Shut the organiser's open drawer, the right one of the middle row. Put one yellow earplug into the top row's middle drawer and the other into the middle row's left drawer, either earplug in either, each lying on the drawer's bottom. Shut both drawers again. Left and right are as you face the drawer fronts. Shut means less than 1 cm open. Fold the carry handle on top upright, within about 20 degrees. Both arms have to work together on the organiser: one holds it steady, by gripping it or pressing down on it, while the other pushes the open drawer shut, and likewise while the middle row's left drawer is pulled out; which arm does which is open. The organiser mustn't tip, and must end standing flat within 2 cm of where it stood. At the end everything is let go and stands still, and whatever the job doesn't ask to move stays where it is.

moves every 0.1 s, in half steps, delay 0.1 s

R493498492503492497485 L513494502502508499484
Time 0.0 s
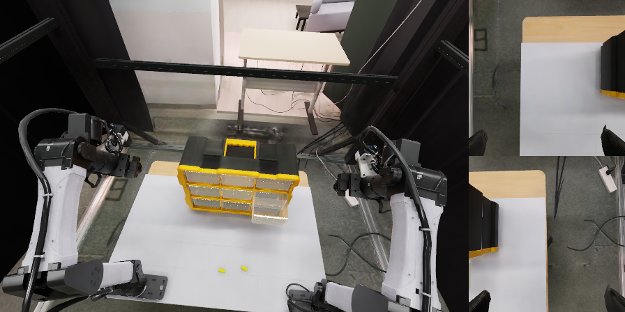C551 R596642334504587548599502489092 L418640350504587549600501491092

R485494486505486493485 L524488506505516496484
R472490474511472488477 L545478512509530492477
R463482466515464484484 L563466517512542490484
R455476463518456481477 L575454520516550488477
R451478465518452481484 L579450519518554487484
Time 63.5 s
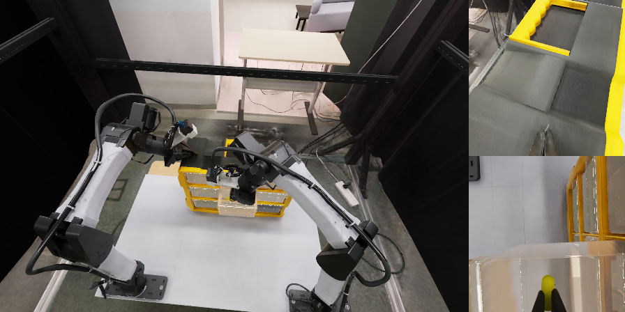C551 R503650328459591505513501599010 L474636362579557522526501404000

R516526497500498487507 L495520510497498505500
R516526497498498489500 L495520510495496507500
R516524497498498489500 L495520510495496507500
R514520498498498489500 L495520510495498507500
R513498500500500500500 L495520510498498507500
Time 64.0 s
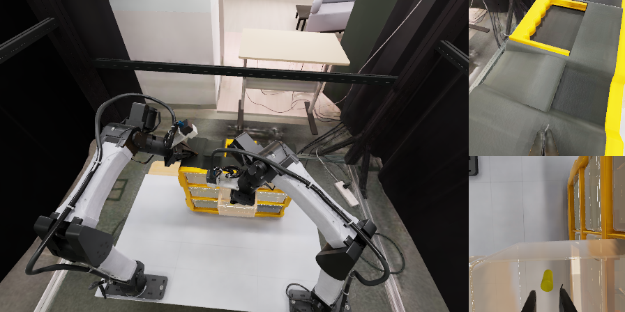C551 R504652328461592504512501599017 L474636362579557522526501404000

R510478499501502510500 L495520510498498507500
R510444499504508526500 L495520510495498507500
R507410496506510540500 L495520510495498507500
R513402484515508542500 L495520510497498505500
R511410470523506536500 L495520510497498505500
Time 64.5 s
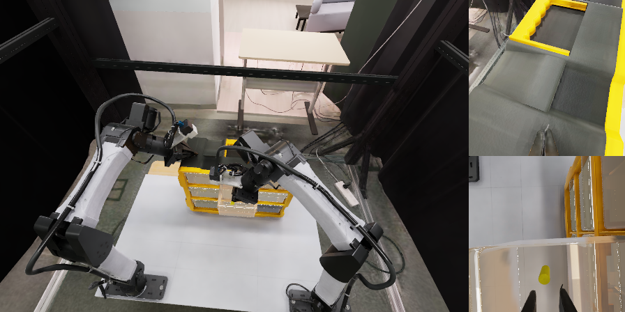C551 R505645329451587510515497599017 L474636362579557522526501404000

R508442451531502521500 L495520510495498507500
R507470444536500508500 L495520510495496507500
R507488441540500497500 L494520511497496505500
R515494450546502492500 L495520510495498507500
R517496462549506492500 L495520510495498507500
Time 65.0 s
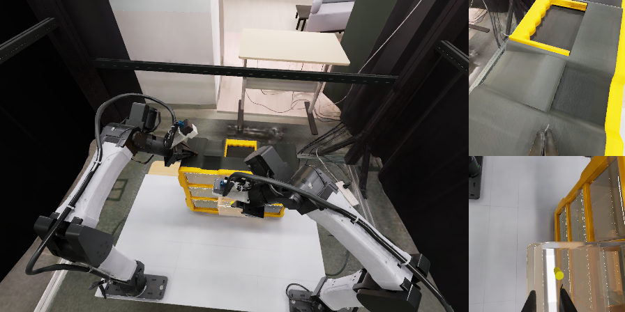C551 R503638317443578527509473596017 L474636362579557522526501404000

R521498469550508491500 L495520510498498507500
R521504482553508491500 L495520510497498505500
R522510492553510491500 L495520510495498507500
R523520502555508490495 L495520510495498507500
R525524508556508491495 L495520510497498505500
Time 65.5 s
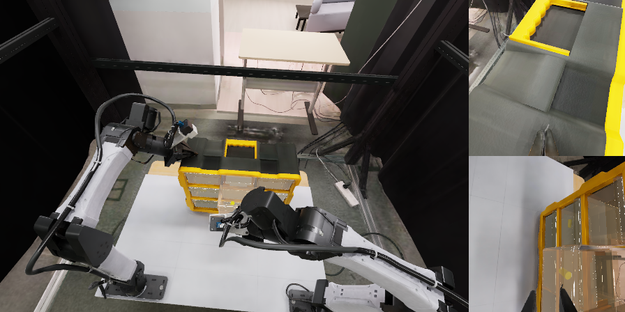C551 R503642309444567549505444583015 L474636362579557522526501404000

R526528512557506490495 L494520511497496505500
R525530513556506489495 L495520510495496507500
R525528520558506487495 L495520510495498507500
R527528525556506486500 L495520510495498507500
R532518543555504484496 L495520510498498507500
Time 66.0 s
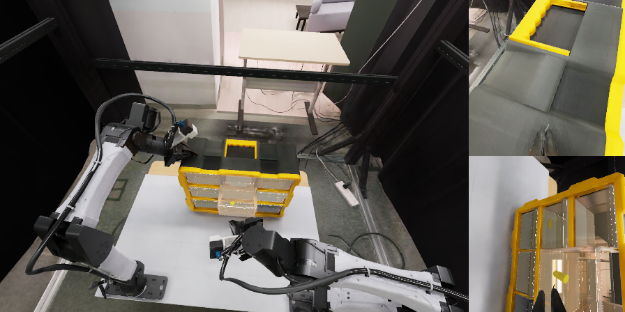C551 R503651310445548569502419558003 L474636362579557522526501404000

R534508558552504484500 L495520510497498505500
R533500569547502484500 L495520510495498507500
R535498578542502482500 L495520510495498507500
R529498583534500484500 L495520510497498505500
R522498584525496486507 L495520510497496505500
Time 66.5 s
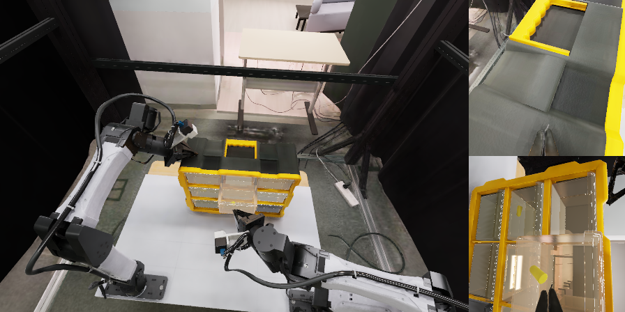C551 R507652323448527581499405531000 L474636362579557522526501404000

R513500560514496488500 L495520510495496507500
R506504553509494489500 L495520510495498507500
R502500551510494494500 L495520510495498507500
R503498553510494496500 L495520510498498507500
R501498538507494496500 L494520511498498507500
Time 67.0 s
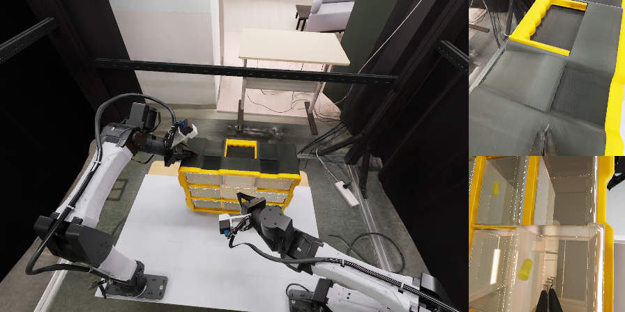C551 R509652336450523583494403523000 L474636362579557522526501404000

R501498531504494499500 L495520510495498507500
R501494528 L495520510495498507500
R502492527 L495520510495496507500
R501486526504498502500 L495520510497498505500
R501480526505498503500 L495520510497498505500
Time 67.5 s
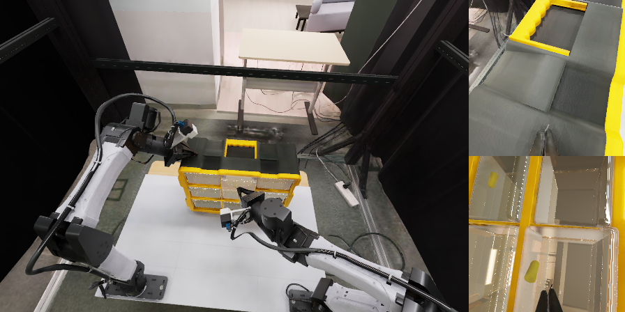C551 R509655341448524582491403522000 L474636362579557522526501404000

R501478520504500505500 L495520510495498507500
R503474521505500506500 L495520510495498507500
R502470524505500506500 L495520510497498505500
R504468526505500506500 L495520510497498505500
R501466520505500506500 L495520510495498507500
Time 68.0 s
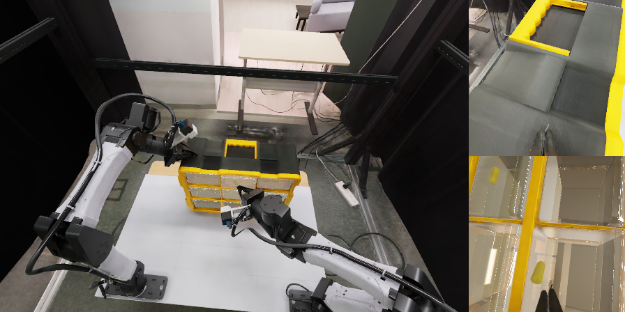C551 R509656344448525582489403523000 L474636362579557522526501404000

R500464516505500509500 L495520510495498507500
R500464513505502509500 L495520510497498505500
R500464513505502509500 L495520510497496505500
R500462513505502509500 L495520510495498507500
R500462513505502509500 L495520510495498507500
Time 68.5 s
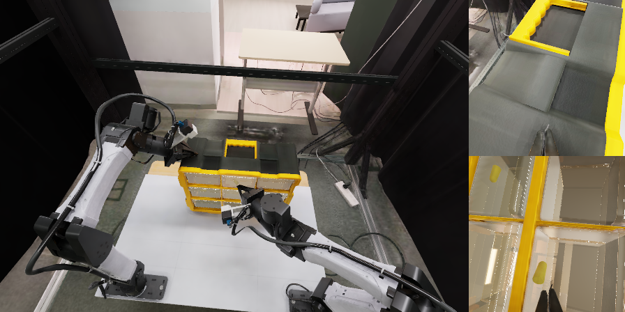C551 R509656344448525582489403522000 L474636362579557522526501404000

R501468510505502509500 L495520510498498507500
R502482506502500506500 L495520510497498505500
R503490503 L495520510495498507500
R501492502 L495520510495498507500
R500494500 L495520510497498505500
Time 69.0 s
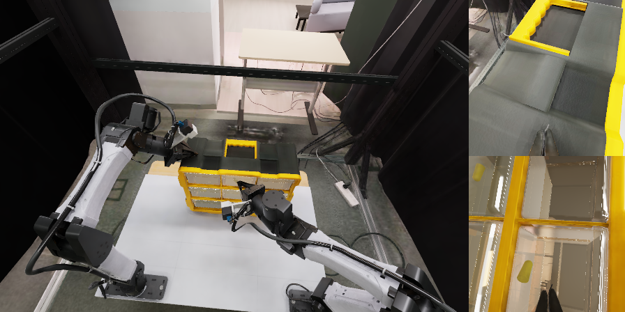C551 R509653345448522582492403521000 L474636362579557522526501404000

R500496500 L494520511497496505500
R500496500 L495520510495496507500
R500496500 L495520510495498507500
R500496500 L495520510495498507500
L494520511498498507500
L495520510498498507500
L495520510495498507500
R500494482 L495520510495496507500
R500490463 L495520510497498505500
R500476442500502500514 L495520510497498505500
R497468426497504500506 L495520510495498507500
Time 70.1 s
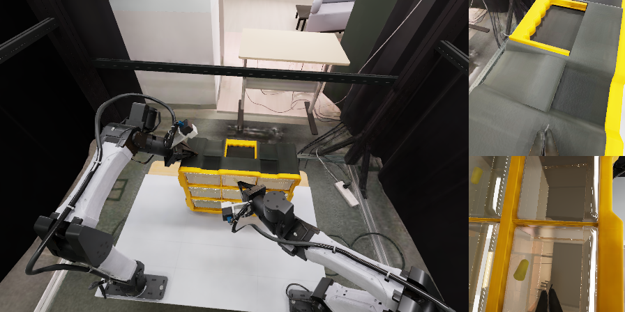C551 R509650341447521582492402521006 L474636362579557522526501404000

R502454448489510499500 L495520510495498507500
R509438477483518502500 L494520511497498505500
R510424499480522504516 L495520510497498505500
R507424505477522507516 L495520510495498507500
R502436511476520505517 L495520510495498507500
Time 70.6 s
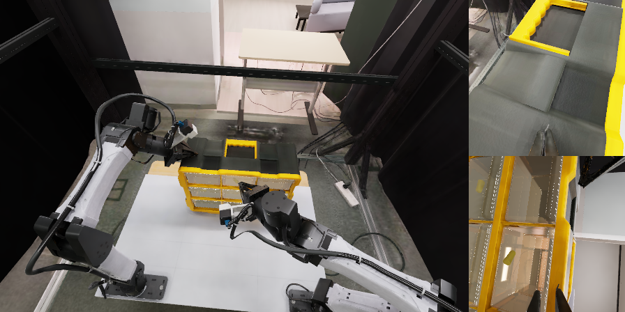C551 R510635335453532582492406533018 L474636362579557522526501404000

R500444516473518505509 L494520511497496505500
R501454531471518504510 L495520510497496505500
R502460548471520504506 L495520510495498507500
R503484568474518504500 L495520510495498507500
R501506578477512504500 L495520510498498507500
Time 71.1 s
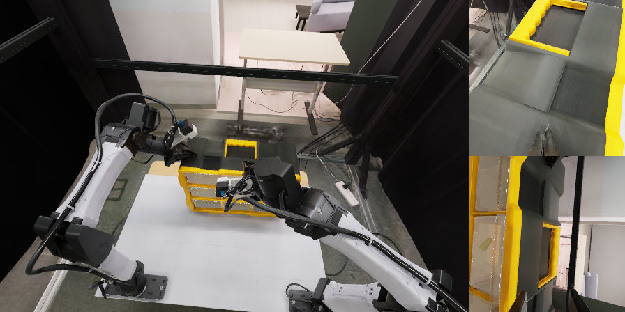C551 R512622343464546581500413549032 L474636362579557522526501404000

R500522577477508501500 L495520510497498505500
R499530575476504500500 L495520510495498507500
R496532575476502500500 L495520510495498507500
R496534572476502500500 L495520510497498505500
R492546567480500499500 L494520511497496505500
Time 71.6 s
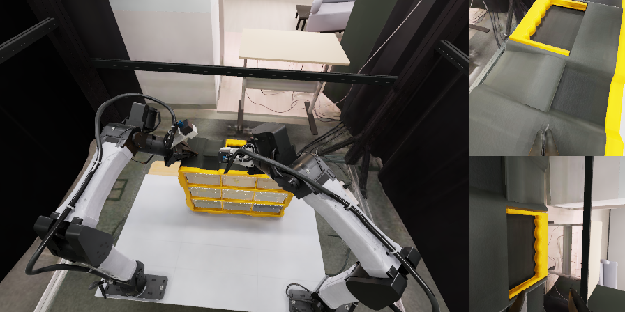C551 R516622361471555578506420559032 L474636362579557522526501404000

R490554562484498500500 L495520510495498507500
R490550540489496499500 L495520510495498507500
R489550533492494499500 L495520510498498507500
R488546526493494498500 L495520510497498505500
R491556526493494495500 L495520510495498507500
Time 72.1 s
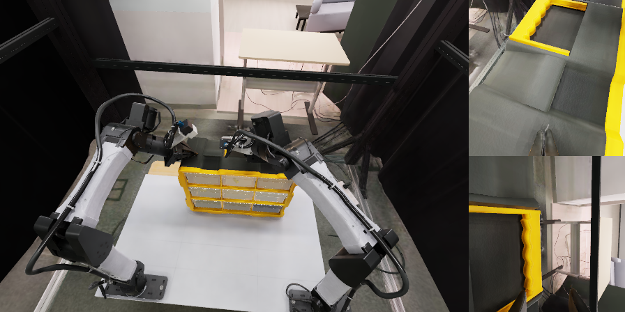C551 R516626370470556577509421561032 L474636362579557522526501404000

R491568523491494492500 L495520510495496507500
R492570515488494489500 L494520511497496505500
R491572511488494489500 L495520510497498505500
R491570511488494489500 L495520510495498507500
R492572509487494491500 L495520510495498507500
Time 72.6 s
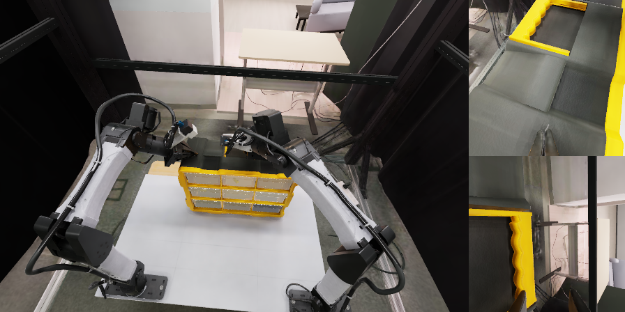C551 R515628374470555578510421560032 L474636362579557522526501404000

R494570508487494491500 L495520510498498507500
R494570508489494491500 L495520510497498505500
R492570507489494491500 L494520511495496507500
R494568502488494489500 L495520510495498507500
R494558500489494491500 L495520510497498505500
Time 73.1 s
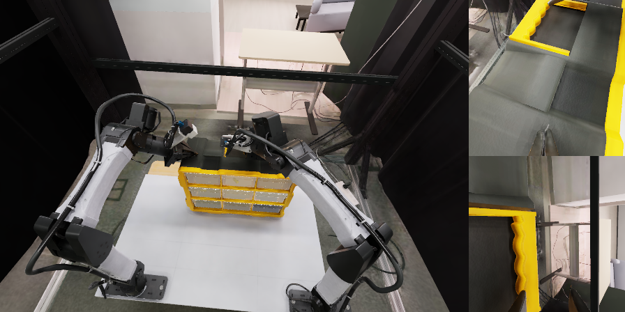C551 R515631376470556577509421561032 L474636362579557522526501404000

R494554500489496491500 L495520510497498505500
R494554500489496491500 L495520510495498507500
R496552498489496491500 L495520510495498507500
R496552498489496491500 L495520510497498505500
R494544500491496492500 L494520511497498505500
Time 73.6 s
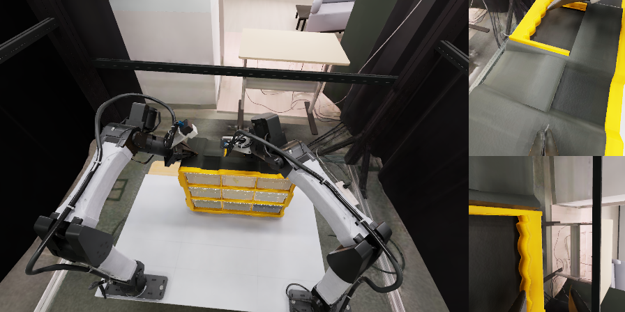C551 R515634376470558576508422562032 L474636362579557522526501404000

R494530500493496495500 L495520510495498507500
R496516498 L495520510495498507500
R499508498 L495520510497498505500
R499508498 L495520510497498505500
R499508498 L495520510495496507500
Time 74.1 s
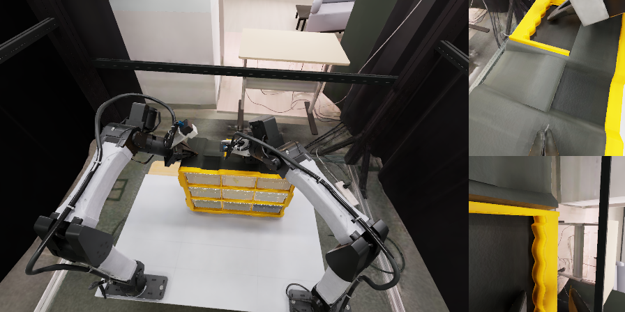C551 R515637376471560575505423564032 L474636362579557522526501404000

R499508498 L495520510495496507500
R499508498 L495520510497498505500
R499508498 L495520510495498507500
R499508498 L495520510495498507500
R499508498 L495520510498498507500
R499506498 L495520510497498505500
R499506498 L495520510495498507500
R500508506 L495520510495496507500
R502508514 L495520510497498505500
R501508523 L495520510497498505500
R502506530 L495520510495498507500
R502506533 L495520510495498507500
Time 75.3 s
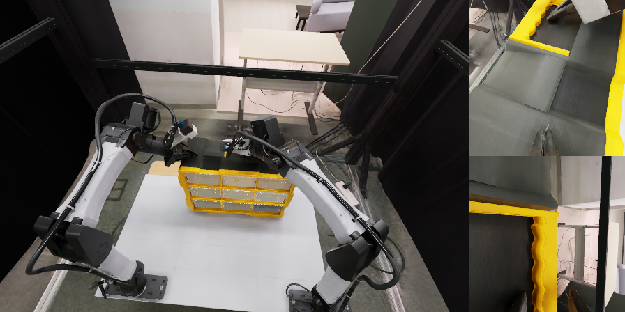C551 R515637377468560574506424564032 L474636362579557522526501404000

R505504530 L494520511498498507500
R507504523499504496500 L495520510497498505500
R507502520502506496500 L495520510495498507500
R507500520502506496500 L495520510495498507500
R507498520502506496500 L495520510497498505500
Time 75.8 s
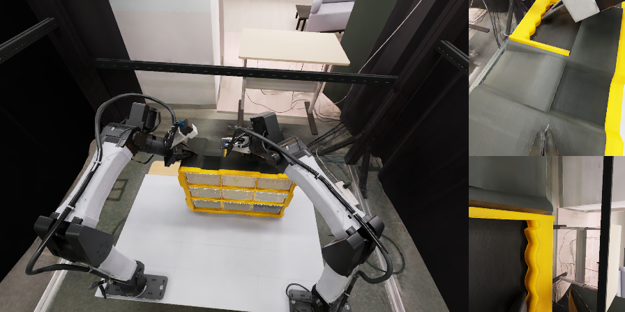C551 R514637378467561573505424565032 L474636362579557522526501404000

R507492520502506496500 L494520511497496505500
R507486520503506497500 L495520510495498507500
R509478519506506498500 L495520510495498507500
R509470516506506498500 L495520510498498507500
R507464515507506499500 L495520510497498505500
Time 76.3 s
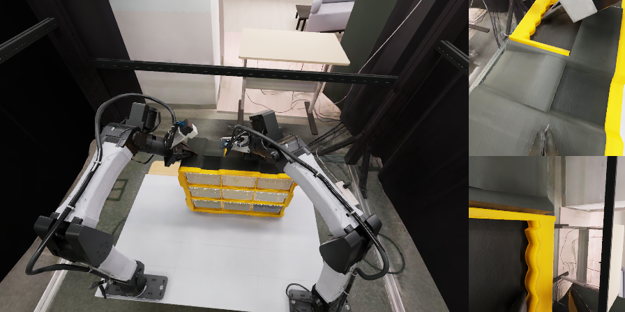C551 R514637378468563571504426567032 L474636362579557522526501404000

R508456512508506501500 L495520510495498507500
R508450509510506499500 L495520510495496507500
R508446509511506501500 L495520510497498505500
R509446508513506502500 L495520510497498505500
R509446508514506504500 L495520510495498507500
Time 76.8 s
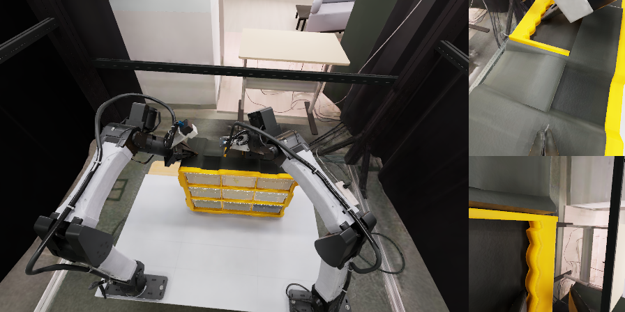C551 R514637378470566569502428570032 L474636362579557522526501404000

R509446508515506503500 L495520510495498507500
R509446508515506503500 L494520511498498507500
R509446508515506503500 L495520510497498505500
R509446508515506503500 L495520510495496507500
R507450508514506504500 L495520510495498507500
R508460506513506502500 L495520510497498505500
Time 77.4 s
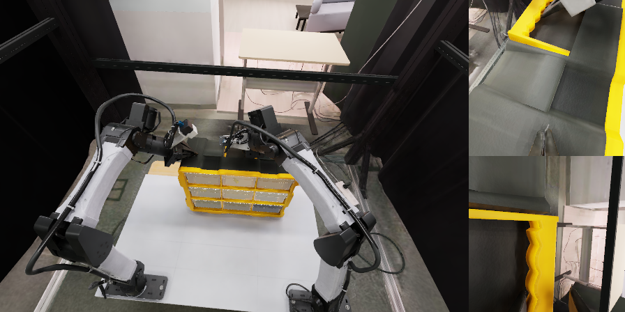C551 R514634378469564570503427568033 L474636362579557522526501404000

R508472506510504502500 L494520511498498507500
R508478506508504501500 L494520511495498507500
R508480506508504501500 L495520510495498507500
R507480505508504501500 L495520510497498505500
R507482505507504502500 L494520511497496505500
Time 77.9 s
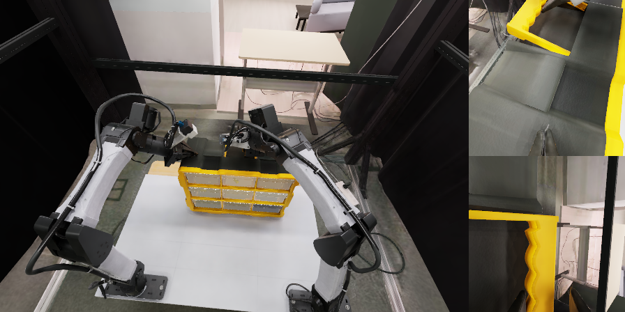C551 R514634378470564571503426568033 L474636362579557522526501404000

R507482505507504502500 L495520510495496507500
R507482505507502502500 L495520510497498505500
R507484502505502503500 L494520511498498507500
R507486502 L492520512498496507500
R506488500 L492520512498496507500
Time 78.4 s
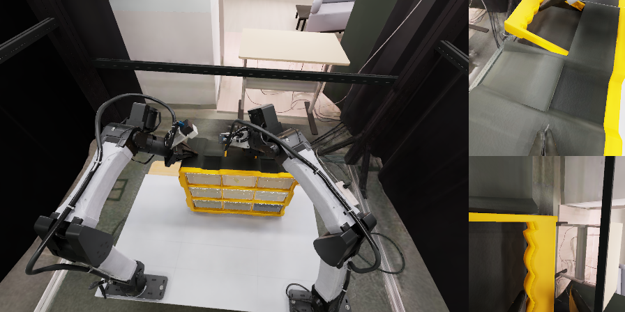C551 R514633379470563572504425566033 L474636362579557522526501403000

R506488500 L492520512498496507500
R506490500 L492520512498496507500
R506490500 L492520512498496507500
R506490500 L492520512498496507500
R506494498 L491520513498496507500
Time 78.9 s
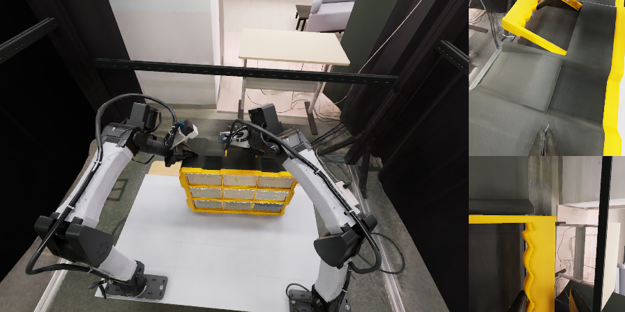C551 R514632379470562573504424565033 L474636362579557521525500403000

R506496498 L491520513498496507500
R506496498 L489520515498496507500
R504498499 L489520515498494507500
R504500499 L489520515498496507500
R504502499 L489520515498496507500
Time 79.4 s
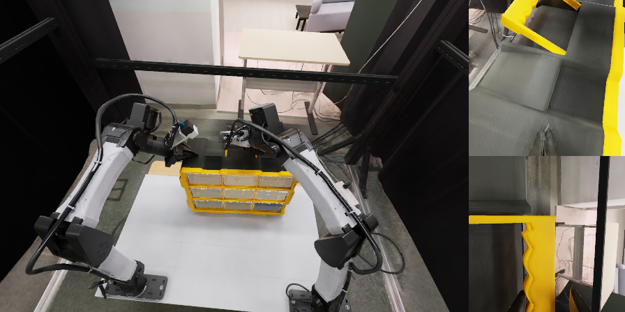C551 R514631379469561573505424565033 L474636362579557521525500403000

R504504499 L489520515498496507500
R503504500 L491520513498496507500
R503504500 L491520513498496507500
R504506502 L489520515498494507500
R504504502 L489520515498494507500
R506504498491496502500 L489520515498496507500
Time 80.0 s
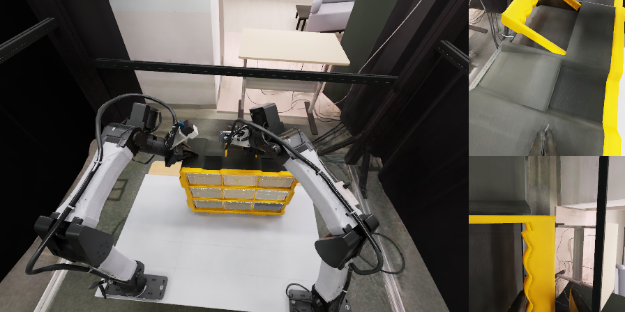C551 R514631379469561573505424565033 L474636362580557521525500403000

R507504496487492506500 L489520515498496507500
R506502492479484513500 L489520515498496507500
R494502487472476519500 L489520515498496507500
R482512492469470522500 L491520513498496507500
R473524497469468522500 L491520513498496507500
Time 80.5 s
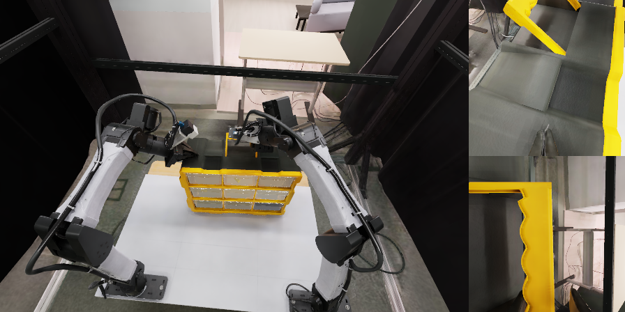C551 R520628377461566564507432573033 L474636362580557521525500403000

R463534506476474515500 L489520515498496507500
R458538510485480510500 L489520515498496507500
R455538509490486506500 L489520515498496507500
R457538508493486504500 L491520513498496507500
R455538509491486502500 L491520513498496507500
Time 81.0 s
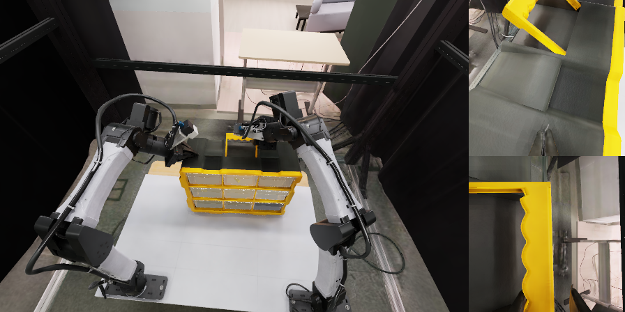C551 R520630378454568558507438578033 L474636362580557521525500403000

R457540508491486502500 L489520515498494507500
R456536504490488504495 L487520516498494507500
R459532501490488504495 L489520515498494507500
R459532501493488504495 L491520513498496507500
R457528500493488504495 L491520513499496508500
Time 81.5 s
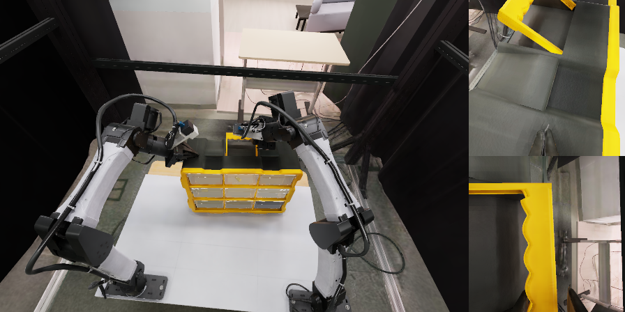C551 R520631380454568558506438578029 L475636361580557520525500403000

R459530498491488505495 L491520513499496508500
R463528497491488502495 L489518515499494508500
R469522495493490504495 L487518516499494508500
R475512492494492502495 L487520516499494508500
R477510491495492504495 L487518516499494508500
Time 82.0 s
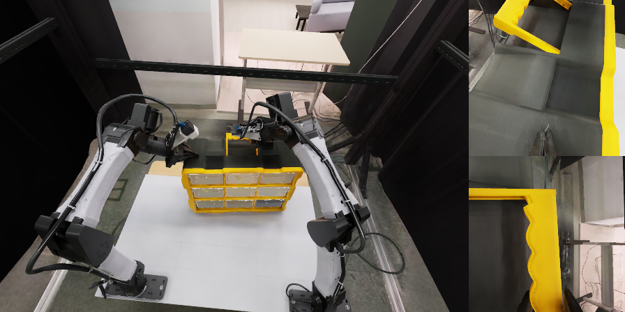C551 R518633381453569556506439579023 L475636361580556520524500403000

R478508493497492503495 L487520516499494508500
R478506490500494503508 L487518516499494508500
R478504490503494503500 L487518516499494508500
R480500486513494502500 L487518516499494508500
R483496480517496501500 L487518516499494508500
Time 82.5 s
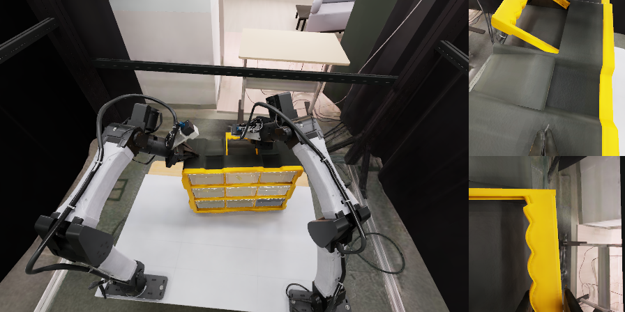C551 R518633382452566558504435576024 L475637361580556520524499403000

R485490473524498500500 L487518516499494508500
R485488471527498498500 L489518518501494510500
R487488469530498498500 L489518518501494510500
R487488466531498497500 L489518518501494510500
R488488465531500497500 L489518518499494508500
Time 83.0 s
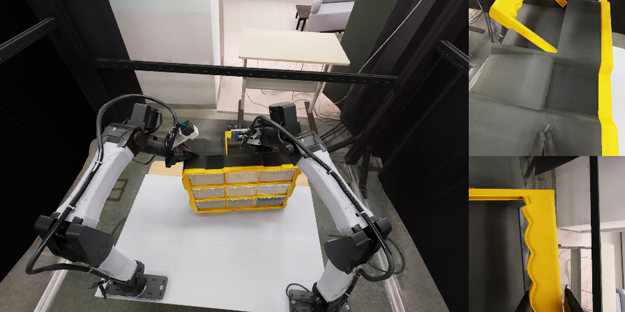C551 R517629381451550572504419559024 L475637361580557520524499403000

R487488464533500495500 L489518518499494508500
R489490462533498495500 L489518518499494508500
R487490461533498495500 L489518518499494508500
R489492459533498495500 L489518518501494507500
R487492458534496494500 L489518518501494507500
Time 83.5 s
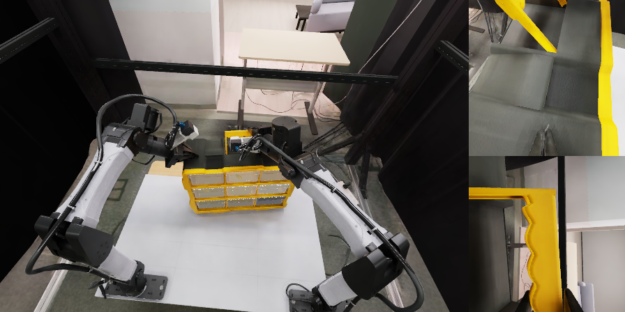C551 R517625378453529584504406535024 L475637361580557520524499403000

R486492456534496494500 L489518518499494508500
R486494456532496494500 L489518518499494508500
R486496459520494493500 L490518519501494507500
R486498459519494494500 L490518519499494508500
R486496456522492494500 L489518518499494508500
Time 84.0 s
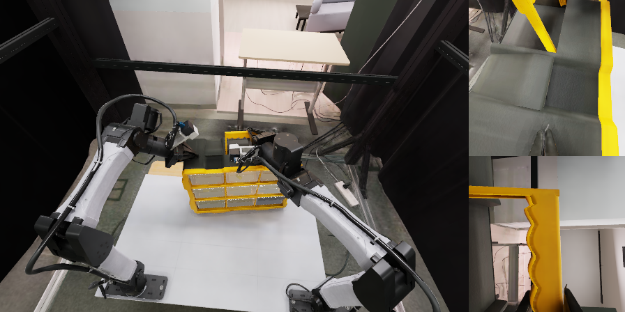C551 R517623376455511589503401513023 L475637361580557520524499403000

R486498456522492494500 L490518519501494507500
R486498459519492494500 L490518519501494507500
R485498458519492494500 L489518518499494508500
R486500462513492494500 L490520516499494508500
R484502466506492495500 L489518518501494507500
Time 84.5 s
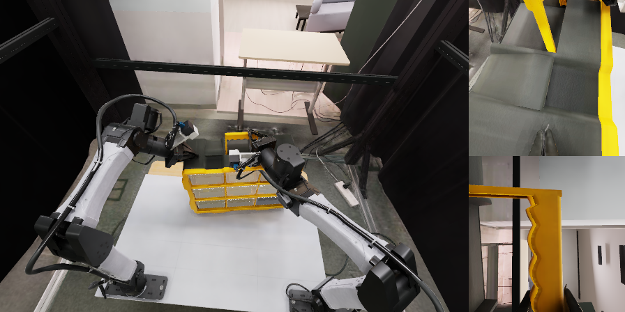C551 R517622373456497590502400498023 L475637361580557520524499403000

R484502469500492494500 L489518518499494508500
R484504469500490494500 L490518516499494508500
R484502469500490494500 L490518519501494507500
R484502469500490494500 L489518518499494508500
R485504473500490497500 L489518518499494508500
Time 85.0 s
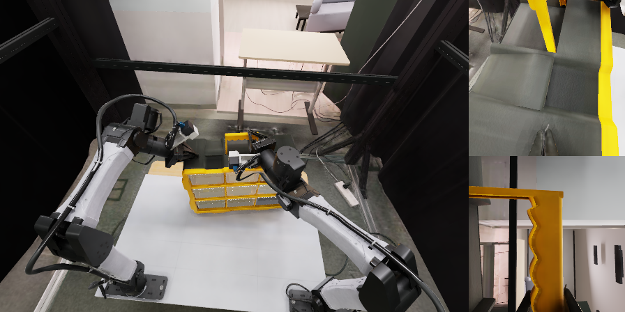C551 R517621372456497590501400497023 L475637361580557520524499403000

R490506485499492498500 L490518519501494507500
R506506500 L489518518501494510500
R517504507499506498500 L486518517501494510500
R520502511500510500500 L482518519501492510500
R523502512500512500500 L483518517501492510500
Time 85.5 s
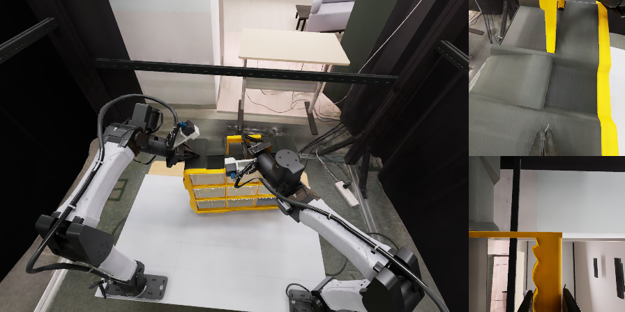C551 R512622367448497585501400497022 L476636361581556519523499403000

R522502513498510501500 L483518517501492510500
R518502511498510501500 L483518517501492510500
R515502508498508501500 L482518519501492510500
R512502508500508500500 L483518517501492510500
R511502506 L483518517501492510500
R508502506 L483518517501492510500
